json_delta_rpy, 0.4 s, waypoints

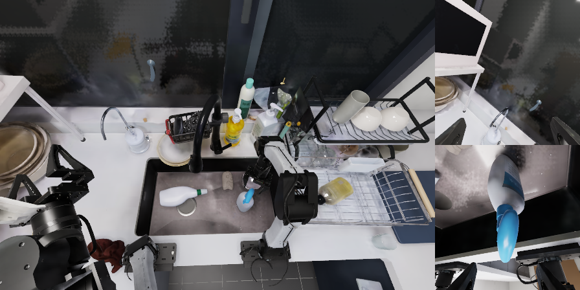R 238 -194 275, -41 17 -90, -44 -90 3, 66. L 146 315 743, 85 51 10, 42 -80 43, 95. Camera -3 4 1079, 50 -5 -87, -3 -100 4

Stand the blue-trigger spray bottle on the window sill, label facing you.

{"right": {"position": {"x": 4.8, "y": 0.2, "z": 7.6}, "rotation": {"roll": 0.1, "pitch": -2.6, "yaw": -0.7}}, "left": {"position": {"x": 0.0, "y": 0.0, "z": -0.1}}}
